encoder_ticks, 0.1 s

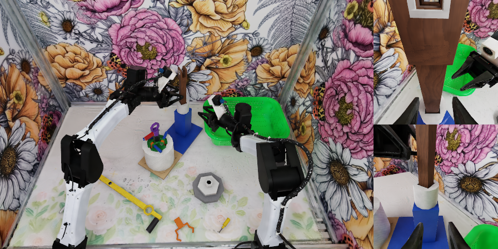R joints 6 112 66 38 -44 -10, 507 -132 194, 63 77 -11, 78 -62 7, 33. L joints -21 132 128 -21 44 17, 535 -30 267, 35 -89 -30, -93 -37 3, 43. Camera -145 -50 876, 65 -1 -76, -2 -100 0
2115,3320,2794,2477,1542,1938,33,1809,3547,3500,1809,2552,2239,43

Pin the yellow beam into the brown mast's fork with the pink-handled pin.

2115,3320,2794,2477,1542,1938,33,1831,3498,3447,1806,2559,2255,44
